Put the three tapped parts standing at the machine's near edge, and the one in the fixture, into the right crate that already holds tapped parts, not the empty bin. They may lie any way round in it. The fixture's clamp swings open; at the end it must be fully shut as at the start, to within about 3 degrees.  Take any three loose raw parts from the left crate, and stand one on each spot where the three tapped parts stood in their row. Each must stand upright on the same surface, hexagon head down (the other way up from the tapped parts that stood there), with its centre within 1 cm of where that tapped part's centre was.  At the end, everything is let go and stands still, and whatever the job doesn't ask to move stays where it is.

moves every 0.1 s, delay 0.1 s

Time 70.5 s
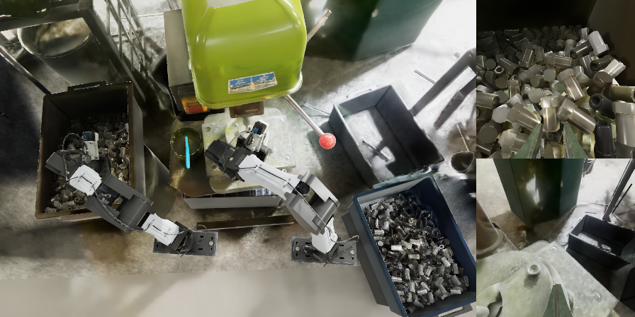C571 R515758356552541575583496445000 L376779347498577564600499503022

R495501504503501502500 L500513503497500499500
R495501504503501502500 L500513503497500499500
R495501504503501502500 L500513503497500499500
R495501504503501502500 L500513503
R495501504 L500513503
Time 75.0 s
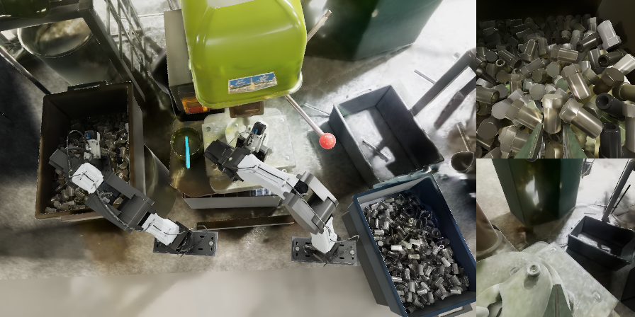C571 R515758356553540575583496444000 L375781346494581558600503507021

R495501504 L503500499
R495501504 L503500499
R495501504 L503500500
R495501504 L503500500
R495501504 L503500500
R495501504 L502500500
R495501504 L502500500
R495501505 L502500500
R495501505 L504500499
R495501504 L506500499
R495501504 L506501500
R495501504 L504502501
R495501504 L502505502
R495501505 L502506503
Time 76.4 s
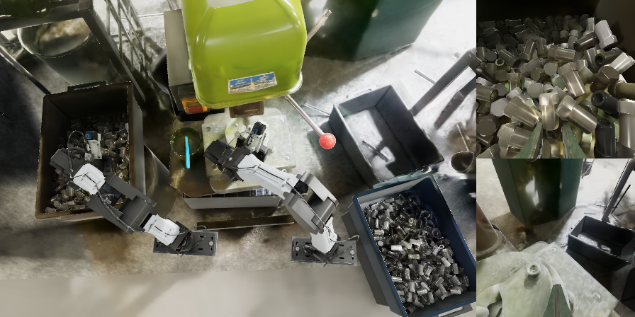C571 R515758356553540575583496444000 L376781346493581558600503507021

R495501505 L502508504
R495501504 L501509505
R495501504 L502509505
R495501504 L502509504
R495501504 L502510504
R495501505 L502509504
R495501504 L502509504
R495501504 L502509504
R495501504 L502509504
R495501504 L502509504
R495501504 L502509504
R495501504 L502509504
R495501504 L502509504
R495501504 L502509504
R495501504 L502509504
R495501504 L500505502499500498495
R495501504 L498501500499500498495
R495501504 L497501501500500499495
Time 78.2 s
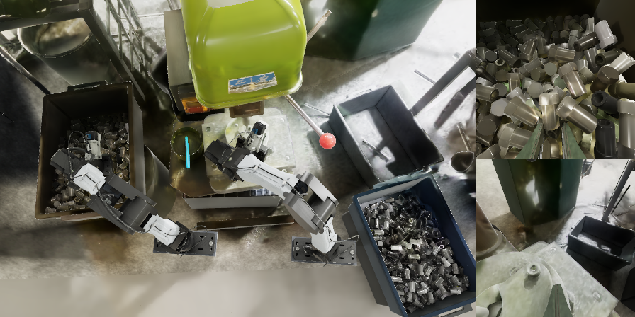C571 R515758356553540575583496444000 L376781346493581558600504507018

R495501504 L497502501
R495501504 L497504503
R495501504 L497505504
R495501505 L497507505
R495501504 L497508506
R495501504 L497508506
R495501504 L498509505
R495501504 L498508505
R495501504 L498508505
R495501504 L498508505
R495501505 L498508505
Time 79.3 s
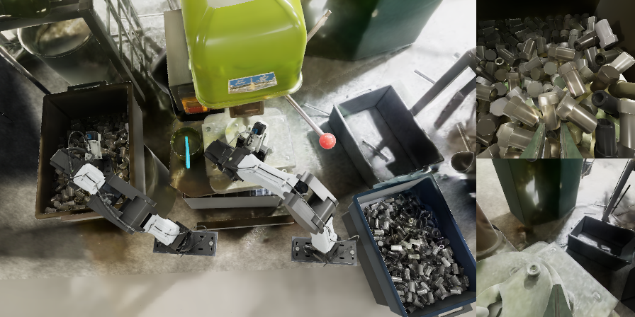C571 R515758356553540575583496444000 L376781346493581558600503507016

R495501504 L498507504
R495501504 L499507504
R495501504 L499506504
R495501504 L499506504
R495501504 L499506504
R495501504 L499506504
R495501504 L499506504
R495501504 L499506504
R495501504 L499506504
R495501504 L499506504
R495501504 L499506504
R495501504 L500506503500501499504
R495501504 L500505503
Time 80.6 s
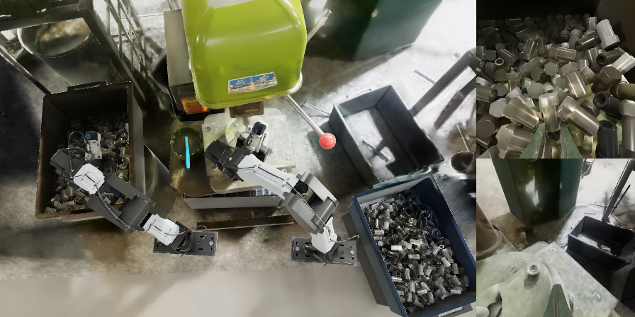C571 R515758356553540575583496444000 L376781346493581558600503507016

R495501504 L500507504
R495501504 L501508505
R495501505 L501508505
R495501504 L501508504
R495501504 L501508504
R495501504 L501508504
R495501504 L501508505
R495501504 L501508504
R495501504 L501508504
R495501504 L501508504
R495501504 L501508504
R495501505 L501508504
R495501504 L501508504
R495501504 L501508504
R495501504 L501508504
R495501504 L500503503500502497500
R495501504 L499497502500504495500
R495501504 L498497504502506494500
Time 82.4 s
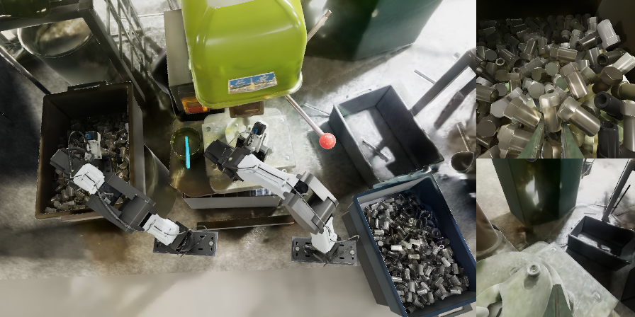C571 R515758356553540575583496444000 L376781346495582557600502507018

R495501504 L498496505504508494500
R495501504 L497497506505508496500
R495501504 L497498506504506497500
R495501504 L497500507504505499500
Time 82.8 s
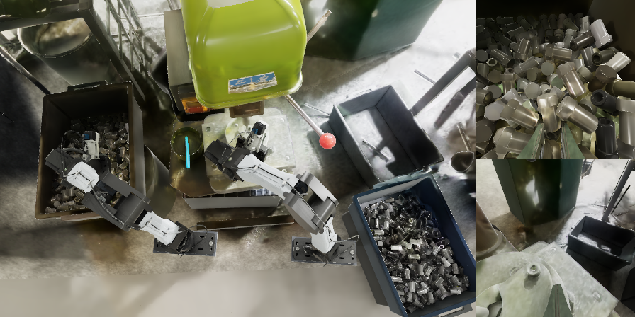C571 R515758356553540575583496444000 L376781346502581558600496502018

R495501505 L497502508503504499500
R495501504 L497504509503503500500
R495501504 L497506510502503500500
R495501504 L498506509502503500500
